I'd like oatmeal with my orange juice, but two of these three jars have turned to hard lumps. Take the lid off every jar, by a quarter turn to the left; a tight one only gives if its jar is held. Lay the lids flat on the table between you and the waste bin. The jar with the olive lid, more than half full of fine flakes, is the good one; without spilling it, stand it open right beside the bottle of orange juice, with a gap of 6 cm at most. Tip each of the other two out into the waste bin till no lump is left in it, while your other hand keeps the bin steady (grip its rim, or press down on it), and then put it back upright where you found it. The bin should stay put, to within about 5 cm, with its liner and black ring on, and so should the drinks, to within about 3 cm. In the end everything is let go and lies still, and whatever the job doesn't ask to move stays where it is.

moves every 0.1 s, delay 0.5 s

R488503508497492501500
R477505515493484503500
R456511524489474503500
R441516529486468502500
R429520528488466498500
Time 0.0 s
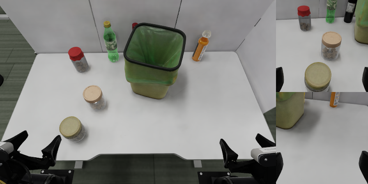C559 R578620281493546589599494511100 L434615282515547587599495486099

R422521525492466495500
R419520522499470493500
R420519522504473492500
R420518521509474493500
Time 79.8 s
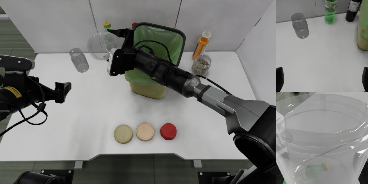C559 R475597354422514561526419552083 L439601317514567573598499482099

R475575485469503514490 L501499502
R480577491469506516490
R484577495469509517490
R488566499476509515490
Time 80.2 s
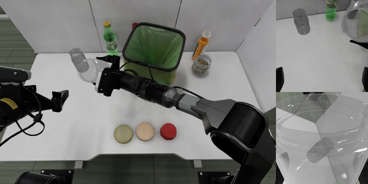C559 R460624343416525549529444578083 L437603313514566574598499482099

R489553502483508512490
R489533503491505509490
R488520503496502507490
R489511501499500505490
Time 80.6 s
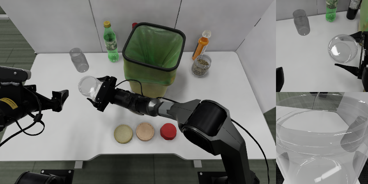C559 R454648340416529545539474589083 L437603313514566574598500482099

R491507500501499504490
R493502498501499503490
R495501496
R496501496
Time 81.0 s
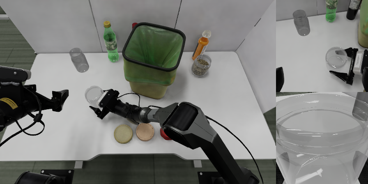C559 R452670341418530548549497587083 L437603313514565574598500482099

R496501496
R496501496
R497501495
R497501496
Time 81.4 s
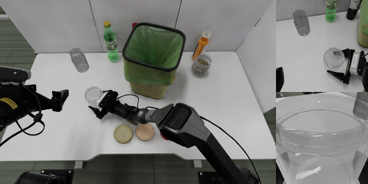C559 R451671342417527548550498587083 L437603313514565574598500482099

R498501497
R499501498
hold
R500501499500500500517
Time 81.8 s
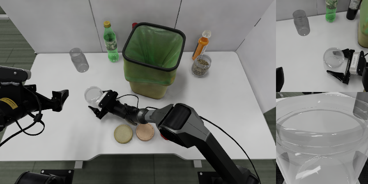C559 R450671342417527548550498587083 L437603313514565574598500482099

R500501500500500500517
R500501500500500500514
R502504500
R502506499
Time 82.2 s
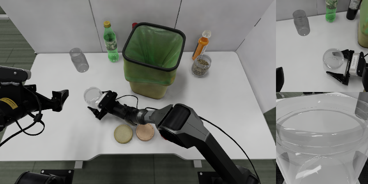C559 R450671341416527548549498587083 L437603313514565574598500482099

R502505499
R502505500
R502505500
R502505500
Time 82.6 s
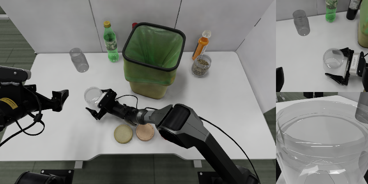C559 R449670341416525548549498587099 L437603313514565574598500482099

R512498494
R523492489
R535477482
R541463480
R540456482502500503500
R537457484503500502500
R529463486502500502500
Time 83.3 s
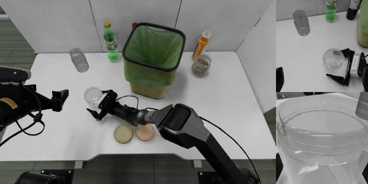C559 R453672339416529547549498587099 L438603313514565574598500482099

R523470488
R513481493
R507489497
R503493500
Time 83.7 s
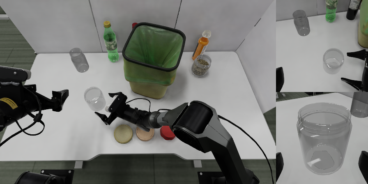C559 R464662332417528547549500587099 L438603313514565574598500482099

R502494500
R501494500
R501494500
R501495501
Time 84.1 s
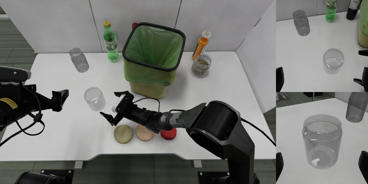C559 R471654329417528548550499587099 L438603313514565574598500482099

R501497501
hold
hold
hold
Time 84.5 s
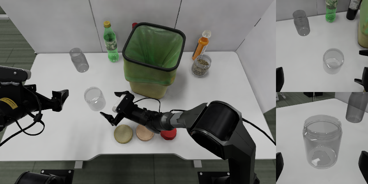C559 R471653329416527548549499587099 L438603313514565574598500482099

hold
hold
hold
hold
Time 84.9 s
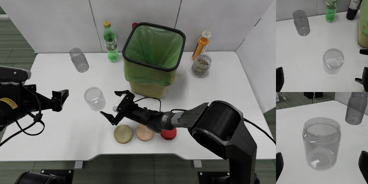C559 R471653329416526548549498587099 L438603313514565574598500482099

hold
hold
hold
hold
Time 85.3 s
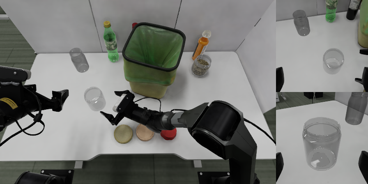C559 R471653329416526548549499587099 L438603313514565574598500482099

hold
hold
hold
hold
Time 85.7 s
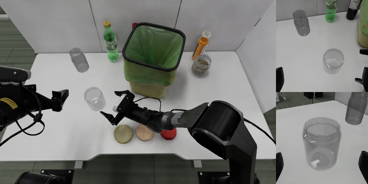C559 R471653329416526548549499587099 L438603313514565574598500482099

done
